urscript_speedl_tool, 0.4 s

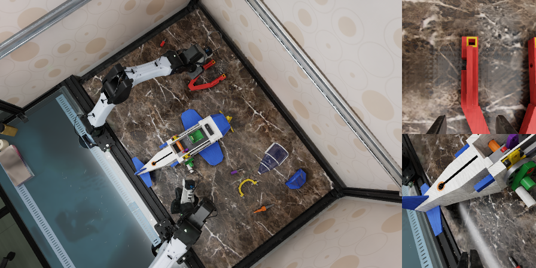R -93 1173 -52, -39 68 62, 89 46 6, 3. L -12 1285 512, 37 90 25, 58 0 -82, 45. Camera 1346, 0 99 15, 100 0 0

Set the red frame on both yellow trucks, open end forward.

speedl(in_tool([-0.001, 0.000, 0.000, 0.00, 0.00, 0.00]), a=5) # right
rq_move(248) # right
speedl(in_tool([0.013, -0.002, 0.061, 0.01, 0.02, 0.00]), a=5) # left
rq_move(131) # left
